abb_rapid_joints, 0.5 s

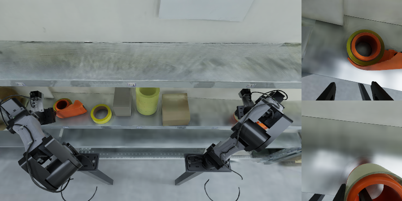R joints -50 89 51 -38 -19 -52, 241 -497 63, 41 6 -91, 9 -100 -2, 20. L joints 49 55 33 -36 22 32, 200 449 109, 59 11 -80, 19 -98 0, 55. Camera -165 -22 869, 51 -2 -86, 0 -100 2
T_ROB_R: MoveAbsJ [-49.5,88.7,50.7,-37.9,-19.5,-52.0], vmax, fine, tool0;
T_ROB_R: g_MoveTo 20.2;
T_ROB_L: MoveAbsJ [48.5,55.2,32.9,-36.3,22.1,31.7], vmax, fine, tool0;
T_ROB_L: g_MoveTo 55.0;

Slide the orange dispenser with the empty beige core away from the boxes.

T_ROB_R: MoveAbsJ [-59.2,104.6,68.4,-48.9,-25.1,-77.0], vmax, fine, tool0;
T_ROB_R: g_MoveTo 0.0;
T_ROB_L: MoveAbsJ [48.3,55.2,32.9,-36.3,22.1,31.3], vmax, fine, tool0;
T_ROB_L: g_MoveTo 56.1;
